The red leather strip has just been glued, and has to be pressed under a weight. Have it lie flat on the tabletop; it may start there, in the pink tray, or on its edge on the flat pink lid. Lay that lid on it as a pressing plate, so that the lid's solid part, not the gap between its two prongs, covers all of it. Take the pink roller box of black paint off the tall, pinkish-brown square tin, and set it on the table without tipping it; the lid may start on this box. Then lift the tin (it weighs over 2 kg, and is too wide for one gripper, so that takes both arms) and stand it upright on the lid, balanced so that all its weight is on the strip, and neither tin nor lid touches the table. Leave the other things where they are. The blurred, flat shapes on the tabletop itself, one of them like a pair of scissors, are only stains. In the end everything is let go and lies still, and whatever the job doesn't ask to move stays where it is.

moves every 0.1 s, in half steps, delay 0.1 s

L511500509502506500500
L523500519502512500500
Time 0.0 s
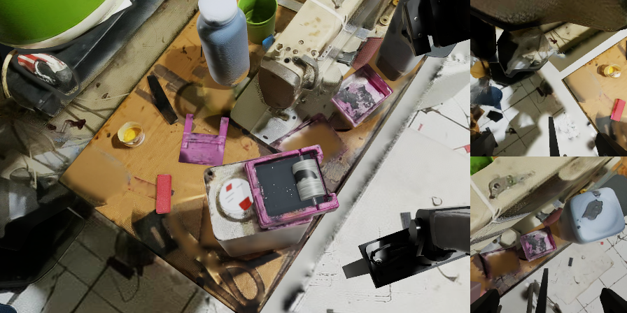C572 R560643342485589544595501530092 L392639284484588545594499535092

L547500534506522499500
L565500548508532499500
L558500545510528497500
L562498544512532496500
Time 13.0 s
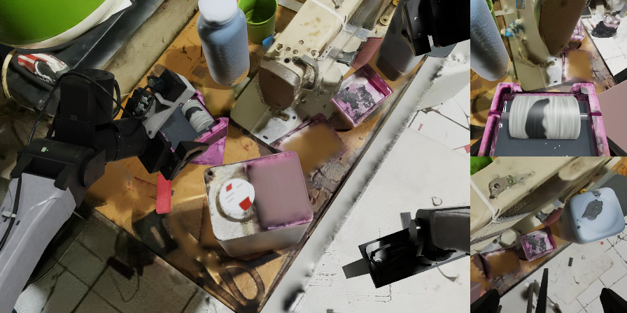C572 R560643342485589544595501530092 L469673313563566540561489422089

L456478518534480496490
L458478516532482496490
L456484522530480498490
L455484526532478500490
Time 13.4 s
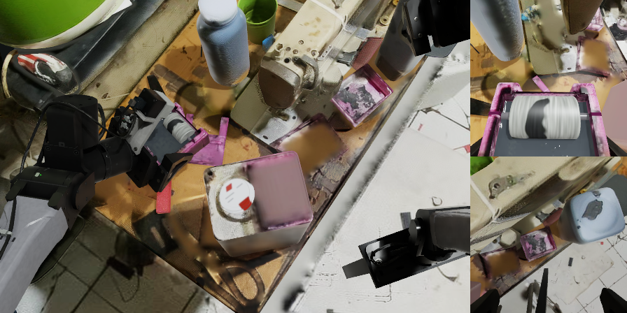C572 R560643342485589544595501530092 L462680312559566546568490427089

L459480527532478500490
L453482526530476500490
L447480527532474500490
L449474527532476500490
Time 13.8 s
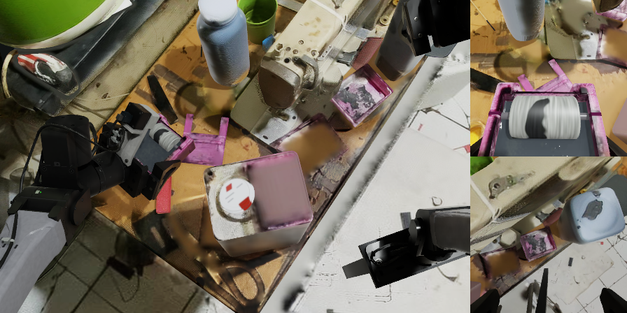C572 R560643342485589544595501530092 L455690311553567552576490436089

L444470519533478502490
L440466516533480502490
L443460513533482504490
L440462508533486504490
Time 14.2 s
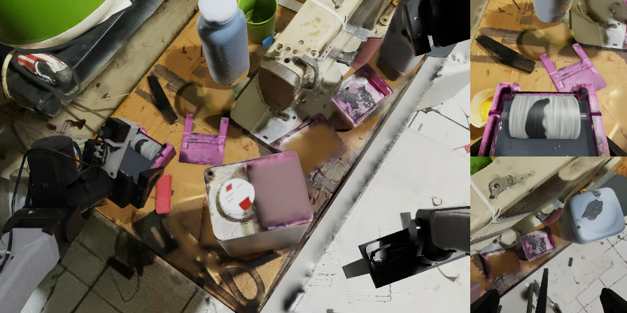C572 R560643342485589544595501530092 L443697308544567560585491448089

L440462502531490504490
L444462501531492504490
L446470503529502504490
L450478506531510506490
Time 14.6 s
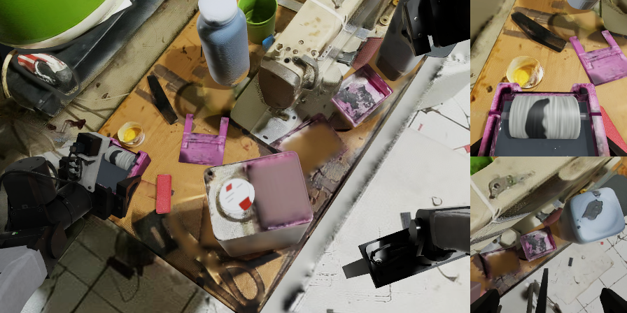C572 R560643342485589544595501530092 L432701305537566565590491458089

L459476513529514506490
L471494522527518507490
L486504530523524505490
L488506534523524505490
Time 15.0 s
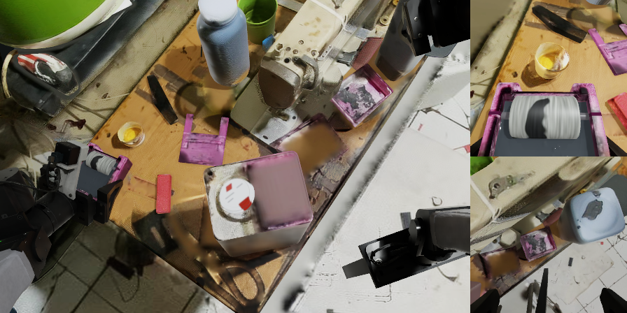C572 R560643342485589544595501530092 L424705304537564567590492458089

L494490533525522507490
L499476538529520508490
L501480536525516507490
L500486534521514505490
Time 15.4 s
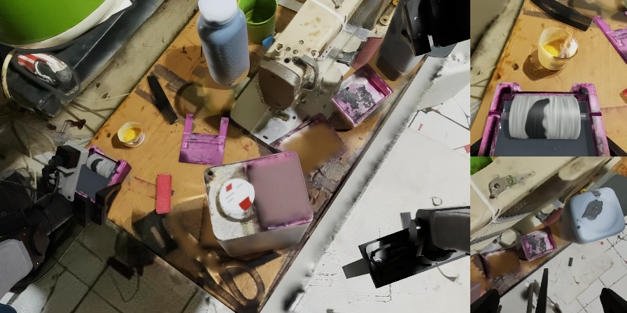C572 R560643342485589544595501530092 L422709305540563567588493454089

L500490530517512506490
L501488526513510504490
L501492522511508505490
L502496518509508505490
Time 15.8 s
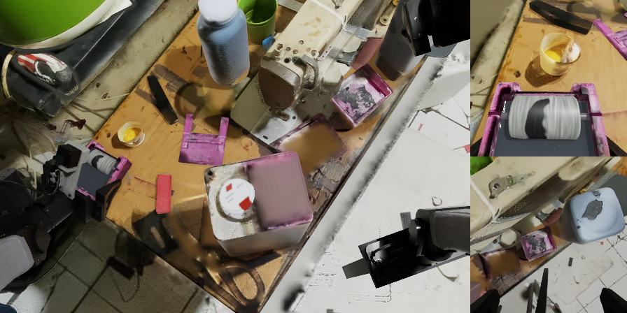C572 R560643342485589544595501530092 L422710307542560568587496451089

L502502516506506503490
L502504512506506503490
L503506510504506503490
L503506506
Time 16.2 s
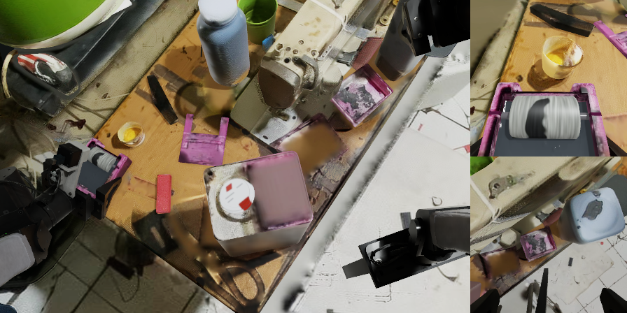C572 R560643342485589544595501530092 L422710308542558570586498449089

L504504503
L504504501
L504504501
L504504501
L504504501
L504504501
L504504501
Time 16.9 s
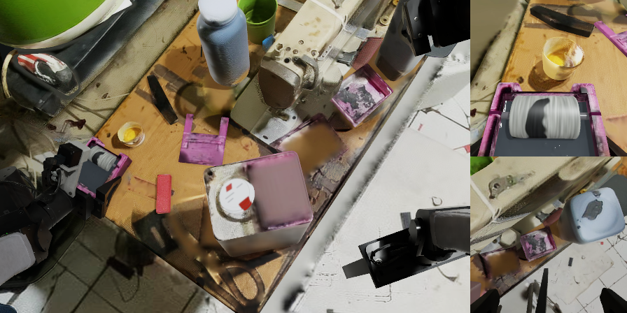C572 R560643342485589544595501530092 L422710309542557570586500449089

L504504501
L504504501
L504504501498502500514
L504504501
